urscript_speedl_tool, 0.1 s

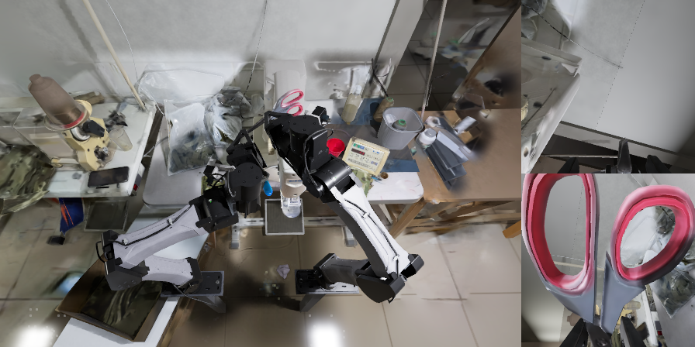R 14 507 495, -40 17 90, 30 95 -5, 27. L -48 541 452, -2 1 100, -34 -94 1, 53. Camera 985, -2 84 54, 100 3 0

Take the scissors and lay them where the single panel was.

speedl(in_tool([0.000, 0.000, 0.000, 0.00, 0.00, 0.00]), a=5) # right
rq_move(255) # right
speedl(in_tool([-0.004, 0.000, 0.041, 0.03, 0.01, 0.02]), a=5) # left
rq_move(107) # left
